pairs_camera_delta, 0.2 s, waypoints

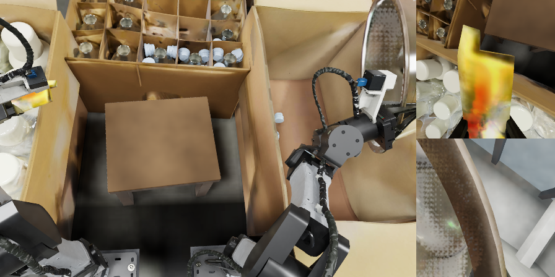R 402 -57 585, 93 -35 -14, 8 53 -85, 10. L -389 -71 603, 2 -1 100, 38 93 0, 38. Camera 1143, 13 -37 -92

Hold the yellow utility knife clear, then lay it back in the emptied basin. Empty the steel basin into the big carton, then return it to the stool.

R: position x=-9 y=+4 z=-8 rotation rx=+4.1 ry=+2.7 rz=-0.9 grip=-10 | L: grip=-38
